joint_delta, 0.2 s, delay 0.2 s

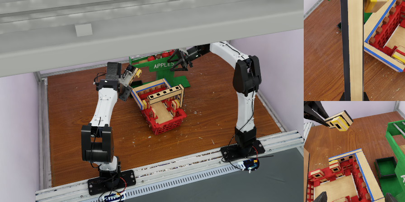R joints 15 108 102 -55 -60 -48, 386 -68 264, 5 89 -45, 98 -13 -14, 71. L joints -19 69 65 -44 6 26, 312 179 229, 59 -32 -74, -66 -72 -22, 15. Camera -598 311 1164, 65 -19 -74, -27 -96 1

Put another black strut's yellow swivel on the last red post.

R559479470688546875501 L494507515523513502485
